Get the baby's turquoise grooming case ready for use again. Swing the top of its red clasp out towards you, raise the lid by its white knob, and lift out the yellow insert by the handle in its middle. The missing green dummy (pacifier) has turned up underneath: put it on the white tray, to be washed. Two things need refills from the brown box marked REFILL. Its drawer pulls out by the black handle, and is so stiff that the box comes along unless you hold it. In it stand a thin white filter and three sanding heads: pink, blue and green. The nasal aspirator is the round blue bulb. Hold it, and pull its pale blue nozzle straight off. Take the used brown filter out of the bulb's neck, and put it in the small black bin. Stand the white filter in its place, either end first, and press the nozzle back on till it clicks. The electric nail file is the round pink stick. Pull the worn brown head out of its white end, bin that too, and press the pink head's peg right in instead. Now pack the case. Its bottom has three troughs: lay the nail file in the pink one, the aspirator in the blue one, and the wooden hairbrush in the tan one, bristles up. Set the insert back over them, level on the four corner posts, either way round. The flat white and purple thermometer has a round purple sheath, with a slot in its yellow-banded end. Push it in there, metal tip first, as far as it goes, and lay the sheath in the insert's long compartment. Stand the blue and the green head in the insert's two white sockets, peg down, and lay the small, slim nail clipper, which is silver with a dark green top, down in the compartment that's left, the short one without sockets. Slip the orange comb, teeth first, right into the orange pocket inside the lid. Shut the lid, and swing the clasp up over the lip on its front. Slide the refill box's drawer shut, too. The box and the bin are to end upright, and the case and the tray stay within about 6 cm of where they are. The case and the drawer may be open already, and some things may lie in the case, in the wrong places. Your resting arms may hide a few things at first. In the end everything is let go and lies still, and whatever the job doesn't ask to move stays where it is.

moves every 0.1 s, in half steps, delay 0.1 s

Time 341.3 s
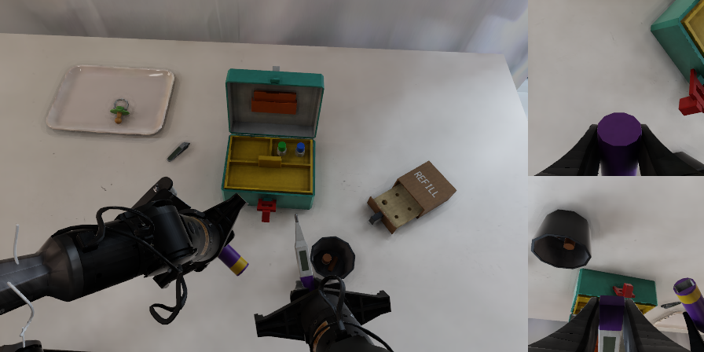C560 R517635283489578561402500482017 L480645303514594531570469565025

R556474541517498492490 L518490517503504500490
R561470544518498491490 L535480536506510498490
R573466550521496492490 L549472548509514498490
R554474539517498492490 L536482538506510501490
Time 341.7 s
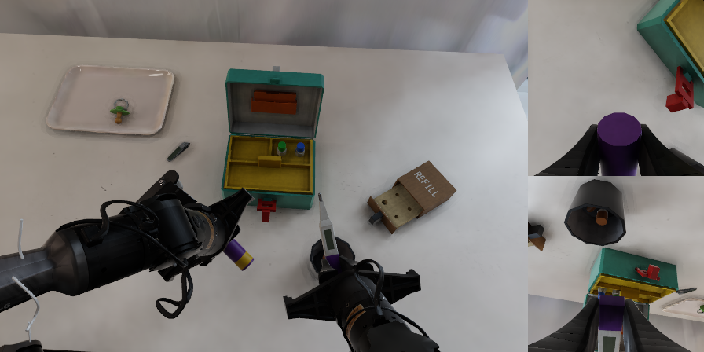C560 R526631289490573568402506480017 L484643306516593532572467561025

R553474538517496492490 L536484538506510501490
R558470541518496491490 L540482543506510501490
R569466548521496492490 L548476551507514502490
R549474536515496494490 L535484536504510502490
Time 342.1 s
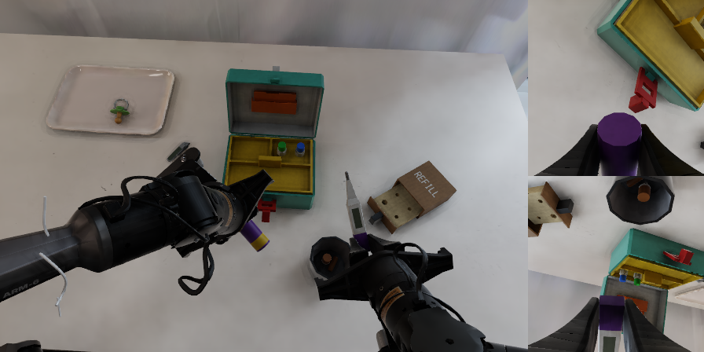C560 R536626296492566575403512479017 L491639313519591536576463554025

R548474534516494495490 L534486535502510503490
R554472539518492494490 L537484540502510503490
R565466546521492492490 L546478548504512502490
R544474535517494492490 L534486535503508500490
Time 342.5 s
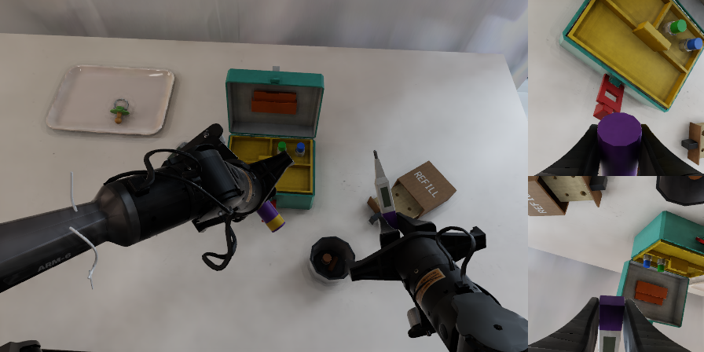C560 R546622302493559580404517479017 L497635320521590538580461547025

R519484518509494496490 L535486536504510502490
R505494506504496499490 L541482544504510502490
R502496503 L547478550506512501490
R503496500 L550474553506514501490
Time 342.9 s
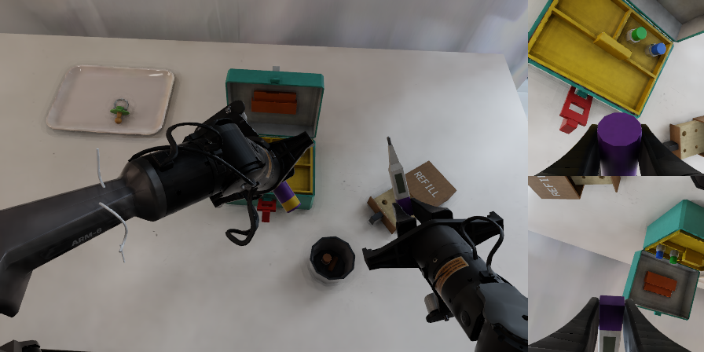C560 R549620305492555583405520478017 L504631327524588540583459539025

R504496502 L548476551506514501490
R503498500 L546478548504514502490
L531488532501508502490
L526492525501508502490
